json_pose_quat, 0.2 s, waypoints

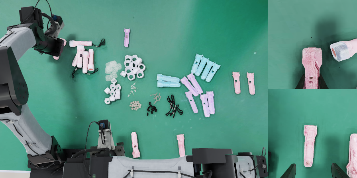R 38 127 58, 34 5 -94, 17 -99 0, 56. L 427 368 20, 30 -8 -95, -25 -97 0, 18. Camera 17 39 819, 30 2 -95, 3 -100 -1
{"right": {"position": [0.038, 0.127, 0.058], "rotation": [0.013, -0.981, -0.085, -0.175], "gripper": 0.056}, "left": {"position": [0.427, 0.368, 0.020], "rotation": [0.022, 0.980, -0.125, 0.156], "gripper": 0.018}}

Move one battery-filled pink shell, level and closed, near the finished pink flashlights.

{"right": {"position": [0.043, 0.130, 0.053], "rotation": [0.013, -0.982, -0.080, -0.171]}, "left": {"position": [0.428, 0.367, 0.020], "gripper": 0.056}}
